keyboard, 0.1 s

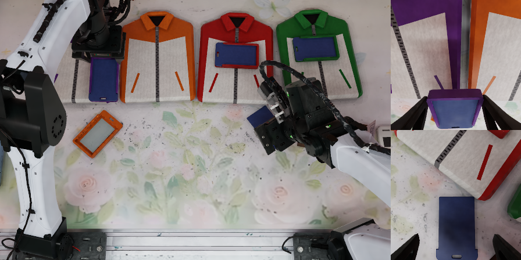R 171 824 279, -27 88 40, 83 0 56, 89. L -224 784 427, -6 100 -4, 100 6 -1, 66. Camera 872, -1 95 30, 100 1 0

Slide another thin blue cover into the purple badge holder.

L> k1 e11 l1 x11
